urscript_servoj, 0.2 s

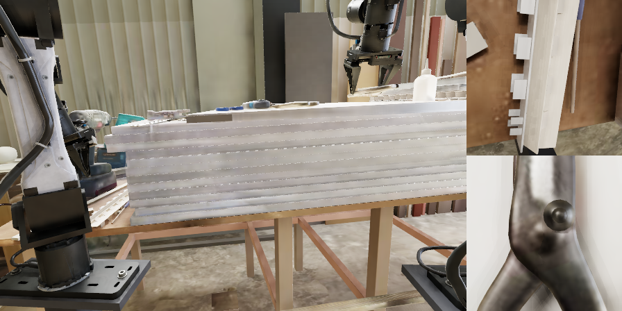R joints 10 104 121 -90 4 8, 369 -252 277, 32 -1 -95, 4 -100 2, 63. L joints 40 82 63 -73 17 28, 203 419 121, 15 -24 -96, 19 -95 26, 13. Camera -305 11 253, 97 12 -20, 11 -99 -5
servoj([0.1787, 1.8124, 2.1180, -1.5639, 0.0712, 0.1326]) # right
rq_move(81) # right
servoj([0.6979, 1.4389, 1.1028, -1.2803, 0.2886, 0.4960]) # left
rq_move(219) # left

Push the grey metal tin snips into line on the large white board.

servoj([0.1837, 1.7937, 2.0967, -1.5071, 0.0546, 0.1438]) # right
rq_move(193) # right
rq_move(218) # left
